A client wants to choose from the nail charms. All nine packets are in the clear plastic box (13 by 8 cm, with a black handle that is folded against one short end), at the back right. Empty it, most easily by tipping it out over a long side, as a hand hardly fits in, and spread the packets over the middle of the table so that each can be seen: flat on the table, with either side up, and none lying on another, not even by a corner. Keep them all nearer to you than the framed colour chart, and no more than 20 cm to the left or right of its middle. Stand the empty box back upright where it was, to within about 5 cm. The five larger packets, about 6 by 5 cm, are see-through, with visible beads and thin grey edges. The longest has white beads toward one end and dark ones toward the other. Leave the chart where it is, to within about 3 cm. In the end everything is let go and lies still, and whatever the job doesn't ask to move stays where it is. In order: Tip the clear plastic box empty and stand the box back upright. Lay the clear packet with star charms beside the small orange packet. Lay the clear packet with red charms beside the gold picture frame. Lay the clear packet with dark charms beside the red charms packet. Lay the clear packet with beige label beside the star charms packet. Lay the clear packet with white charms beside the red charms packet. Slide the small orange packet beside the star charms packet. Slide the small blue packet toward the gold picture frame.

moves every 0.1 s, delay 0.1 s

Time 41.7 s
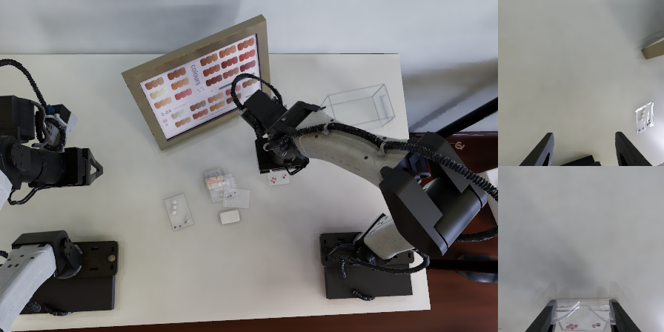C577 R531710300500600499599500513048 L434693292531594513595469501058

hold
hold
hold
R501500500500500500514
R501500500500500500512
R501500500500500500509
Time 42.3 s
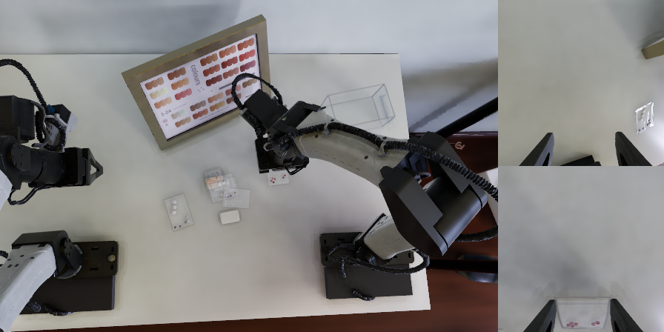C577 R531710300500600499599500513050 L434693292531594513595469501058

hold
hold
hold
R500490500500495500500
R500482500501490499500
R500475500501483499500
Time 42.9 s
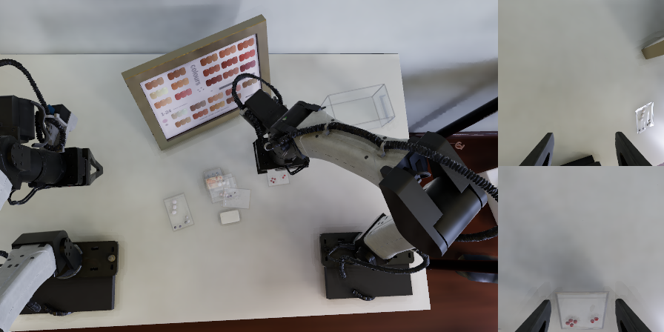C577 R532710300500600499599500515060 L434693292531594513595469501058

R499469501502478498500
R495466499503475499500
R492467495504473498500
R491475488504472497500
R489481485504471496500
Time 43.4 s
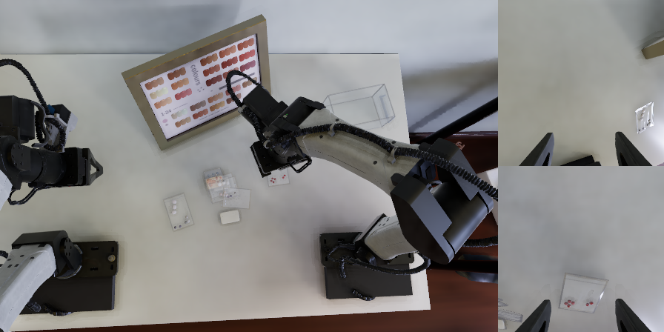C577 R530704299500600499592500539060 L434693292531594513595469501058

R489484486505472496500
R489485487505473497500
R489486488506473497500
R489486488506473497500
R489487488506473497500
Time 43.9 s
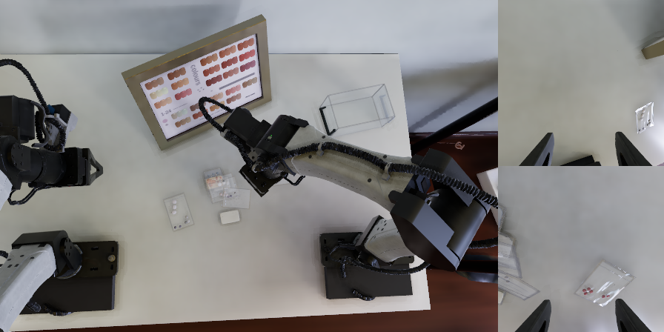C577 R525703292502600501573498568060 L434693292531594513595469501058

R489487488506473497500
R489488488506473498500
R488488488507473498500
R487488489507473498500
R487489489507473498500
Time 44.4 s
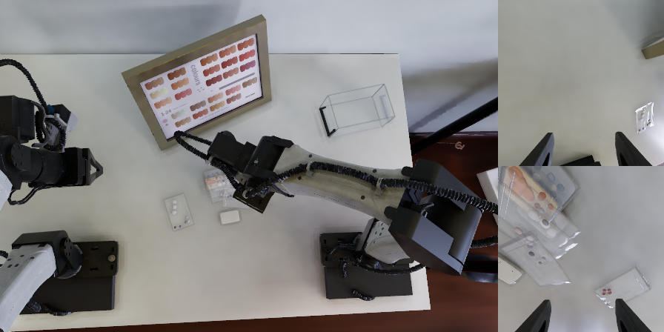C577 R520703285504600504547494588060 L434693292531594513595469501058

R486491490507473499500
R485493491506473499500
R487500495506479500500
R490506499506484501500
R492511502505489501500
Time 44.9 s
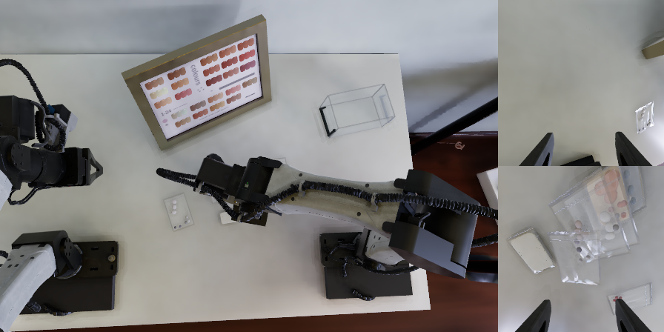C577 R517703280503600508518492598060 L434693292531594513595469501058

R495511502505492500500
R495507503504495499500
R496503503504497500500
R497501503504498500500
R497500503504498499500
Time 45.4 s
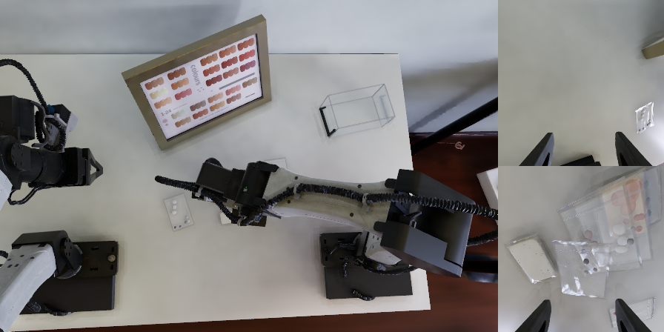C577 R516706279502600509511491599060 L434693292531594513595469501058

R498503502504498499500
R499506502504498499500
R499508502503499499500
R499510502
R499510502
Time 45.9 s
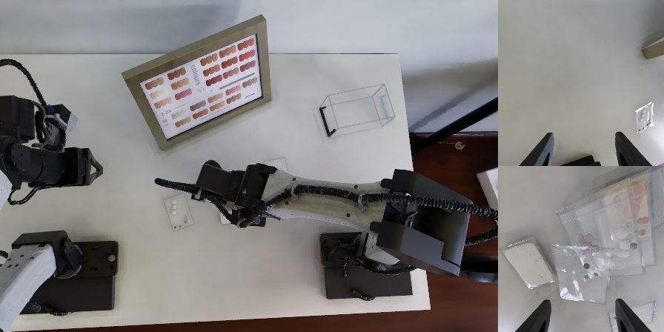C577 R516708280502599511510489599060 L434693292531594513595469501058

R499509501
R498505502
R498502502
R498501501
R498501501
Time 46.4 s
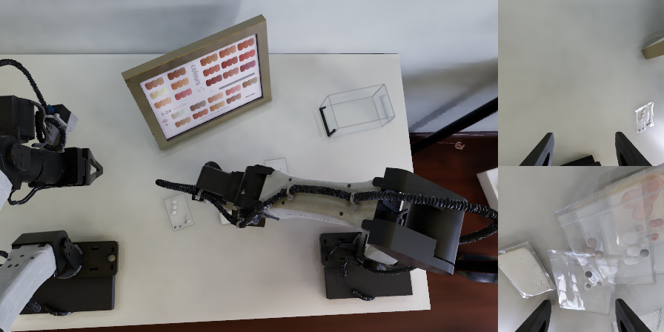C577 R516710280503599511510489599060 L434693292531594513595469501058

R498501501
R498501502
R499501502
R498501501
R499501502502499500477
R499500502502500500477
R499500502501500500488
R500500501501500500494
R500486501501500499494
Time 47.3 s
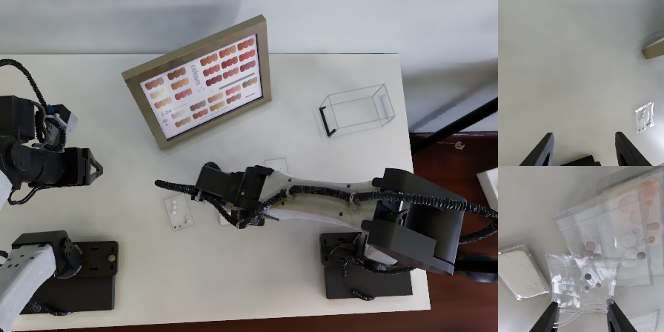C577 R515710280502599512510488599043 L434693292531594513595469501058

R501472501501500499494
R510468497498498500504
R519466492496497501500
R531473487494496502500
R542485482491495500500
